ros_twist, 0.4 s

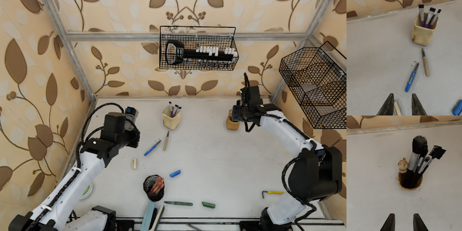R 444 -254 194, 65 -6 -76, -11 -99 -1, 23. L 319 214 222, 73 -21 -65, -28 -96 0, 23. Camera -141 44 857, 66 1 -75, 1 -100 -1

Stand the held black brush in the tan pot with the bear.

right_twist: {linear: {x: -0.217, y: 0.059, z: 0.034}, angular: {x: 0.03, y: -0.26, z: 0.59}}
right_gripper: {position: 0.023}
left_twist: {linear: {x: 0.000, y: 0.000, z: 0.000}, angular: {x: 0.00, y: 0.00, z: 0.00}}
left_gripper: {position: 0.023}
